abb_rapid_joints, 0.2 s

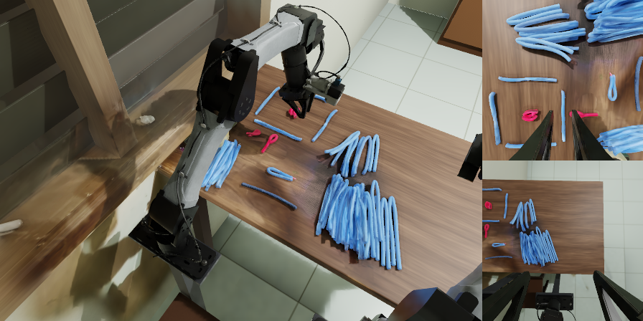R joints -12 76 97 -84 -7 -12, 270 -261 308, 48 2 -88, 2 -100 -1, 92. L joints -5 135 130 -85 20 85, 448 128 113, -3 -33 -94, -100 1 3, 27. Camera -191 -83 734, 52 33 -79, 54 -84 0
T_ROB_R: MoveAbsJ [-12.4,75.6,97.3,-83.9,-6.9,-12.1], vmax, fine, tool0;
T_ROB_R: g_MoveTo 92.2;
T_ROB_L: MoveAbsJ [-4.6,134.6,129.6,-85.1,19.8,85.5], vmax, fine, tool0;
T_ROB_L: g_MoveTo 27.1;

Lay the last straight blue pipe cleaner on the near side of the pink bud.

T_ROB_L: MoveAbsJ [-4.7,134.3,129.9,-85.2,19.3,85.4], vmax, fine, tool0;
T_ROB_L: g_MoveTo 27.3;
